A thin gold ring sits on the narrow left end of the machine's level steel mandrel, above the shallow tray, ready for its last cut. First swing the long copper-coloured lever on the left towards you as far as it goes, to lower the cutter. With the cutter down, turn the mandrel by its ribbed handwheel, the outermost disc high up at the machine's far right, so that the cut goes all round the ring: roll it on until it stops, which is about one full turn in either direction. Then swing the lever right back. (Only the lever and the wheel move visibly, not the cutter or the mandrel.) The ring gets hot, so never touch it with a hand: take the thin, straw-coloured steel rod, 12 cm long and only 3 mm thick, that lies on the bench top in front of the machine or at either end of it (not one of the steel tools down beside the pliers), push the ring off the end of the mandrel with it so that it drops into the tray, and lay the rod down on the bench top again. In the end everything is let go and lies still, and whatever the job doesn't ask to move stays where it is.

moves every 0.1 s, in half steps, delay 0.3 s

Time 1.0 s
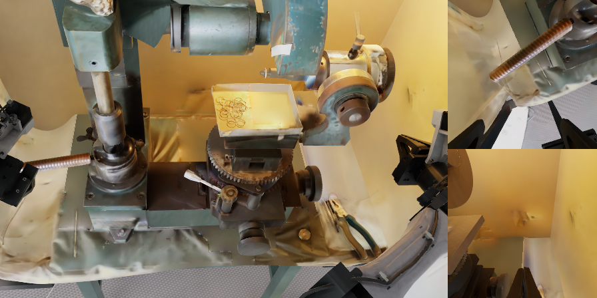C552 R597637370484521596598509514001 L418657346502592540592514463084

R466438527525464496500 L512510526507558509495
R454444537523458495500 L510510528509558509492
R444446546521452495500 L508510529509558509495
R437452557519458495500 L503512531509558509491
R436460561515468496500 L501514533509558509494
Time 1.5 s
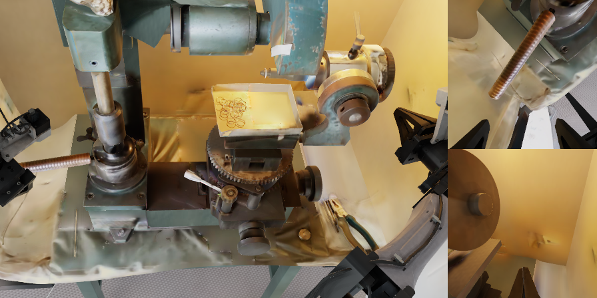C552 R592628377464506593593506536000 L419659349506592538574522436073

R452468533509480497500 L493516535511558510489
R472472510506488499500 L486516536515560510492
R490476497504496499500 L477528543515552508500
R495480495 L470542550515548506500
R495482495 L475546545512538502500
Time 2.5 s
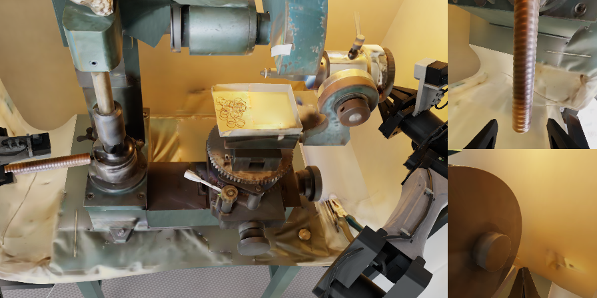C552 R581624388445500584584503555000 L411672361512592538527534410056

R497488495 L511502508510496500479
R498492498 L515492482508484499489
R498494498 L522486461508472499500
R498494498 L529478442508458499500
R498496498 L533480432507448497500
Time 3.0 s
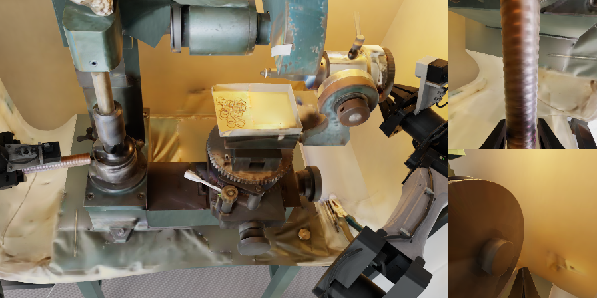C552 R581622388444499583583502556000 L413680364513591539525535410035

R498496498 L537488427503444496500
R498496498 L536496423497440495500
R498496498 L525498443497452495500
L527500443495450495500
L530506434493446495500
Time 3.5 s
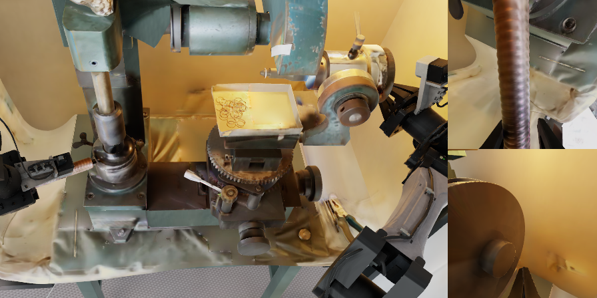C552 R581622387444499583583502556000 L420679353502590544544539419035

R498496498 L544508424492440497500
L549506420494436497500
L549506431492432497500
L546506440492428499500
L545504446494426499500
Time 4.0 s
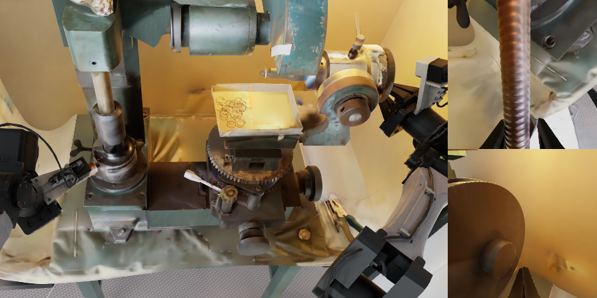C552 R581622387444499583583502556000 L429678344490589545564540434035

L544502450496428501500
L524498461496442501500
L517494466498446502500
L512490472500450502500
L516486474501456504500
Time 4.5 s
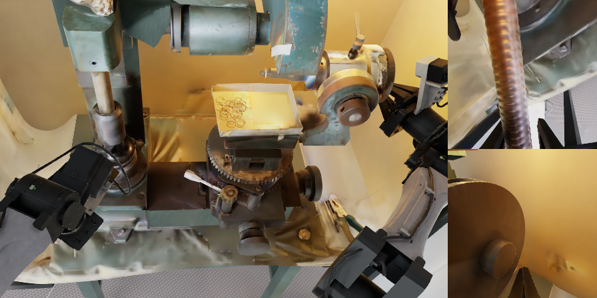C552 R581622387444499583583502556000 L443679337478590538582538457035

L516486476501462504500
L507488479499468504500
L509488479498476502500
L503488482498488498500
L498490484497498493500
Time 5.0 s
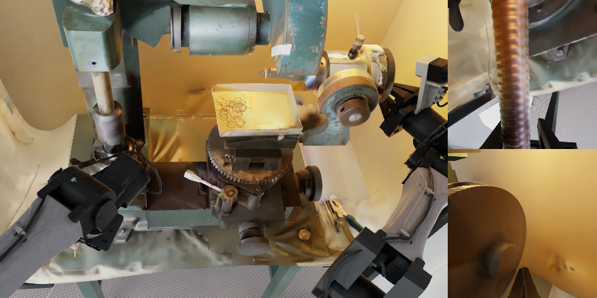C552 R581621387444499583583502556000 L448680335469589533589539478035

L494490487497506491500
L488490488497510491500
L490492488499510492500
L492496489497508495500
L495500491496504497500
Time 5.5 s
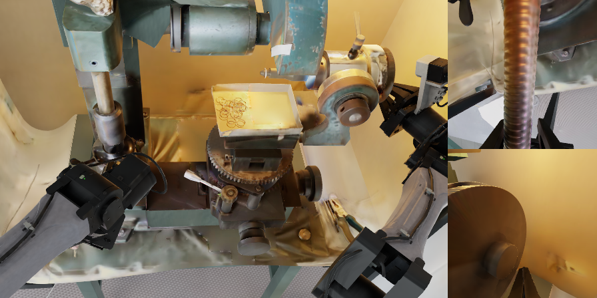C552 R581621387444499583583502556000 L448679334466588532590541483035

L497500493
L495500493
L495498493
L495498493
L495498493
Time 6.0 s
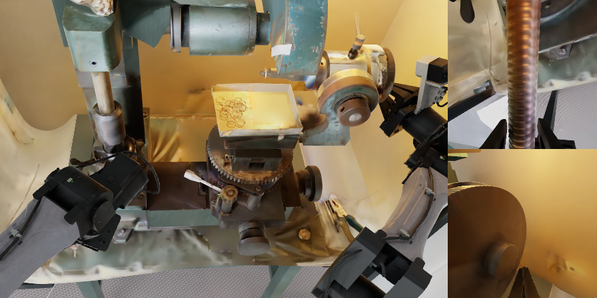C552 R581621387444499583583502556000 L447678333469589533590538480035

L495498493
L495498493
L495498493
L495498495
L497498495
L497500495
L499500496
L499500496
L499500496
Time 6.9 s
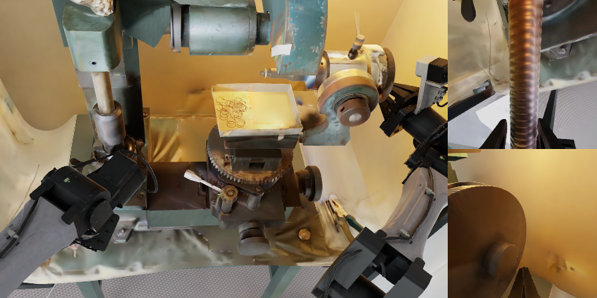C552 R580621387444499583583501556000 L447678333470590532591537480035

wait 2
R488500498500496500500
R474498496
R456494485502486498500
R439492475505478497500
R433504460500474498500
R424514442498468500500
R427508422498472500500
R429500408498476500500
R427476408500476498500
R426458416503474496500
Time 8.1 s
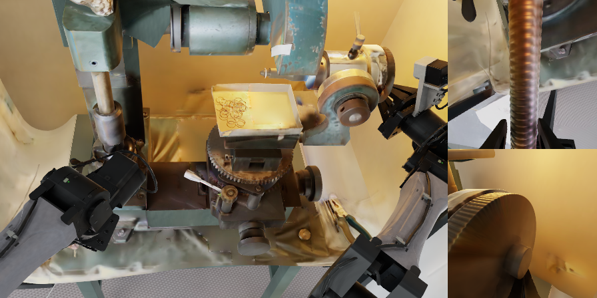C552 R579620384445498584584499555000 L447678333470590532591537480035

R427456436502472498500
R431460451497468504500
R426454465497464506500
R425444472497462504500
R423438484500458502500
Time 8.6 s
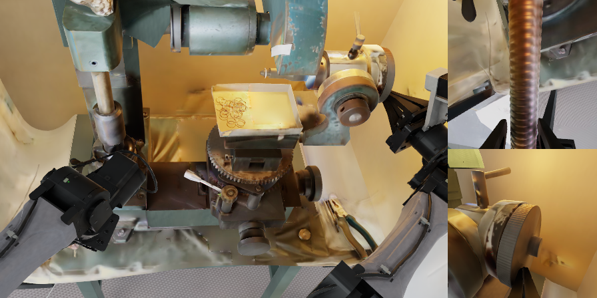C552 R580616374453499588588496547000 L447678333470590532591537480035

R424440496500454502500
R424460511497452504500
R422474521497450506500
R423484527500450502500
R422490533502448500500
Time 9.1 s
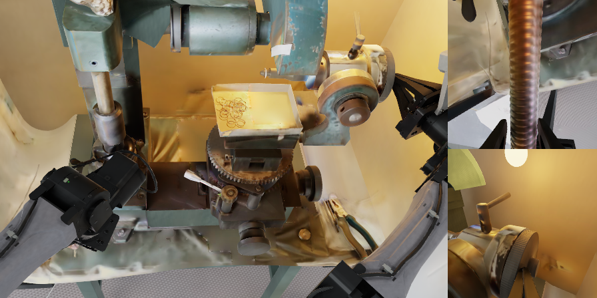C552 R580606375452499588588498548000 L447678333470590532591537480035

R422510535500448502500
R424526535497450504500
R442530526495460505500
R460534522493470509500
R486528514493484509500
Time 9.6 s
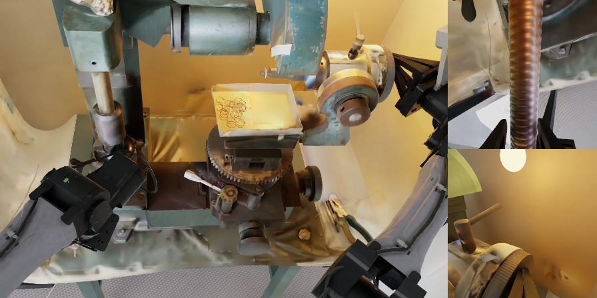C552 R579604384446499584584497554000 L447678333470590532591537480035

R513522510495498509500
R523520483497506508500
R535516457497514504500
R537514443497518504500
R527538456497514504500
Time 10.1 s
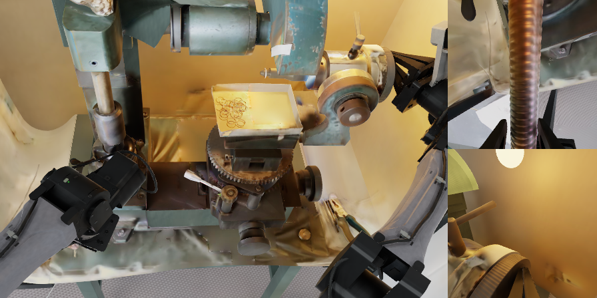C552 R579605387444498583583498556000 L447678333470590532591537480035

R510572477495506505500
R505580495495500507500
R509582524495496507500
R504572543497490504500
R501562547500490502500
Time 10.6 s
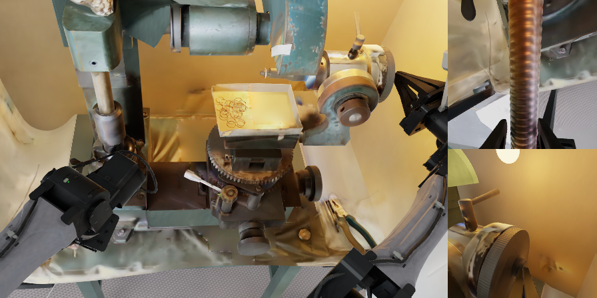C552 R583610378451498587587499549000 L447678333470590532591537480035

R484552552497484504500
R466540551495482505500
R448520524497478504500
R438508499500474498500
R438510470500472500500
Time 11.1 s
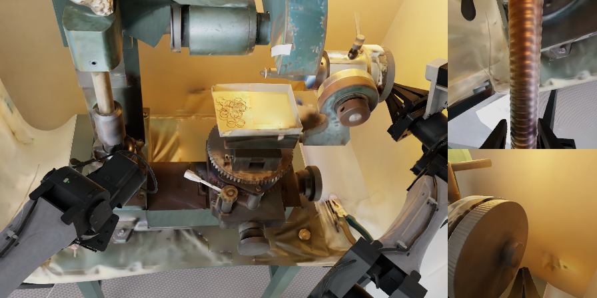C552 R582619383447498585585499553000 L447678333470590532591537480035

R423514450498466500500
R426510428498470500500
R428502412498474500500
R427480408500476500500
R426460414503474496500
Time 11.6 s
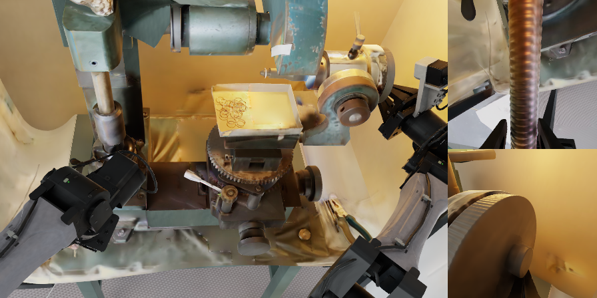C552 R579620384446498584584499554000 L447678333470590532591537480035

R427458434500472500500
R429462451495468503500
R426458467495464505500
R425448472497462504500
R423442484500458502500
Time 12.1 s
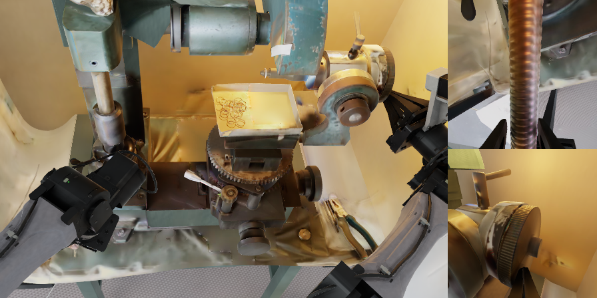C552 R580615374453499588588496547000 L447678333470590532591537480035

R424444496500454502500
R423456513500450502500
R421468524499450504500
R422484533500450502500
R421494539502450500500
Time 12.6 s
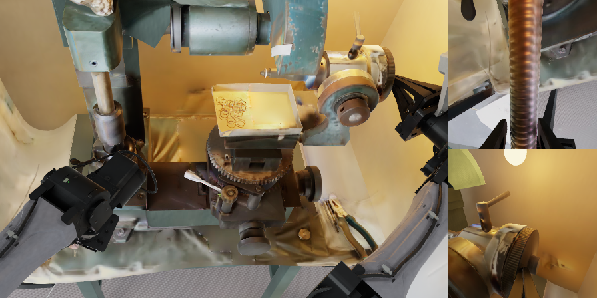C552 R580606375452499588588499548000 L447678333470590532591537480035

R423512541500450502500
R423528539497450504500
R442532534495462505500
R460532526495472507500
R477522517495484507500
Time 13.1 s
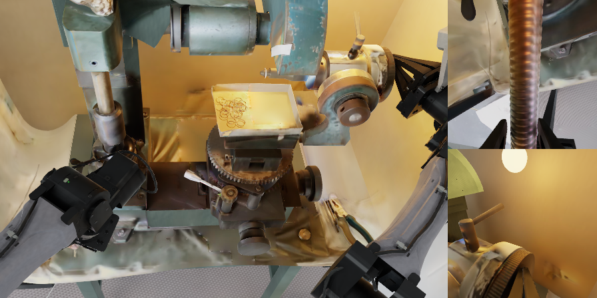C552 R579604383445499584584497555000 L447678333470590532591537480035

R492518515495490507500
R502518516495496507500
R511518518497500506500
R516514513497500506500
R519514509495502505500
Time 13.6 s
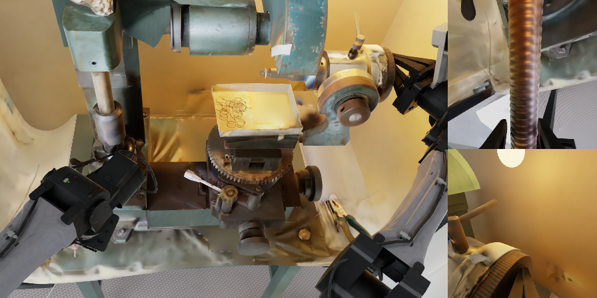C552 R579605386443499582582499557000 L447678333470590532591537480035

R521516507495504505500
R522514503495504505500
R526512502495506505500
R527508498495506505500
R520508501495504505500
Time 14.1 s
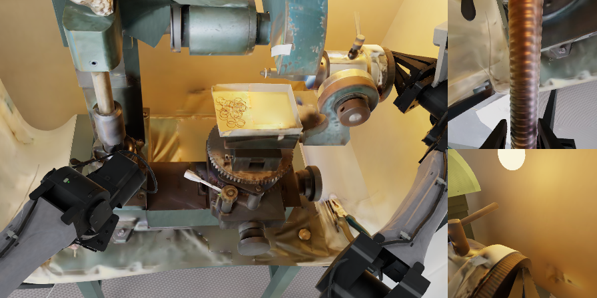C552 R579604386443498582582498557000 L447678333470590532591537480035

R514508502495502505500
R509510505495502505500
R509510505495500505500
R509512505495500507500
R509512505495500505500
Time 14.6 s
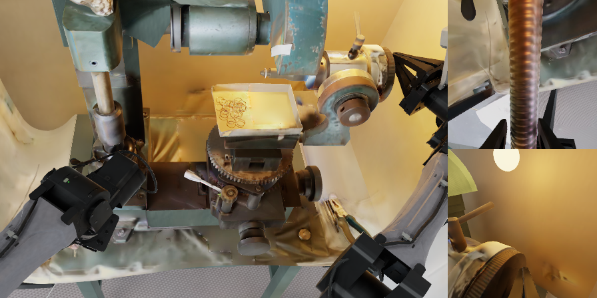C552 R581604385445498584584498555000 L447678333470590532591537480035

R509512505495500505500
R509512505495500505500
R509512505495502505500
R509512505495502505500
R509512505495502505500
R509512505495502505500
R509512505495500505500
R515512496495500505500 L480500509502514498500
R522510489495500505500 L461500516505528495500
R530510474495502505514 L443498528507544495500
R532510464495502505507 L443490542509556497500
R527510458495506505519 L449490557508566501500
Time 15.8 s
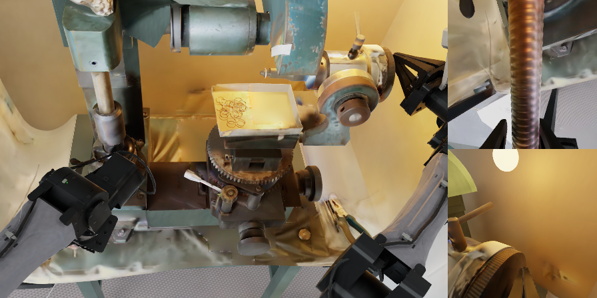C552 R582604385446498584584499554000 L445679332470590532590537478035

R519510454495510505514 L455492568508572501500
R509510451495516505533 L457492581508576501500
R508510449495520503523 L460490589510578502500
R509514451495522505535 L463488598512580502500
R515520454495526505524 L466484604514580500500
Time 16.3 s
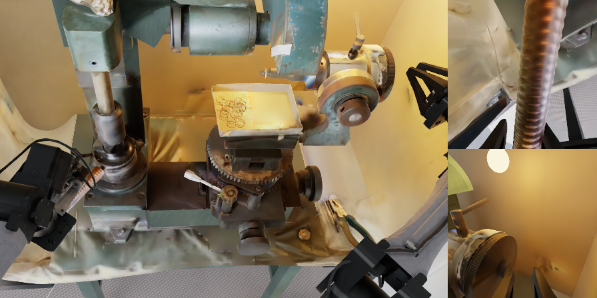C552 R590604378452498587587499548028 L430679335480591536583535457035

R520528459493528507536 L471474609519578497500
R524528461493532505524 L473470609521576497500
R522526477493524505512 L480472608521576495500
R518524491495516505500 L484474607519576495500
R518524503495510505500 L488474607519572493500
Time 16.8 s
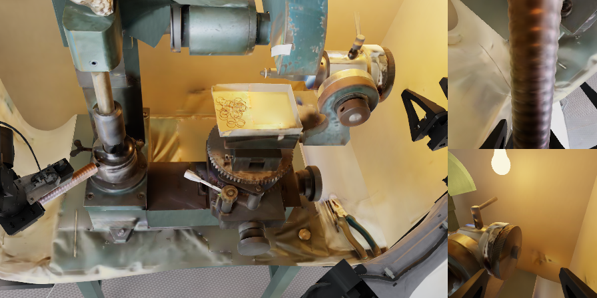C552 R590604366463498593593499537085 L419682345495594534563529428035

R519528507495508507500 L493476598519566493500
R517522507495508505500 L500478577517554493500
R517522507495508505500 L507482562515546494500
R515520506495508505500 L508484554511540494500
R516520504495508505500 L508486542511530494500
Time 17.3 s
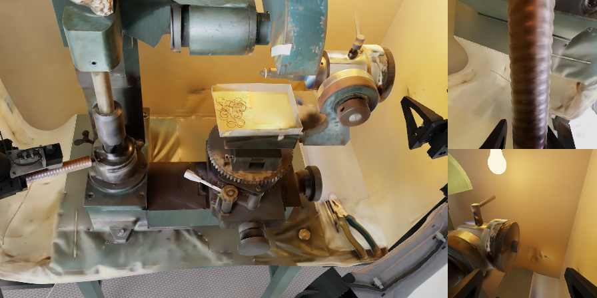C552 R590604363468498595595499532091 L413682361510593535534530411035

R516520504495508505500 L507486535511522494500
R515520506495508505500 L506484529511516494500
R516520504495508505500 L505482523513508494518
R516520504495508505500 L505480519513502494518
R515520506495508505500 L504480511513496496509
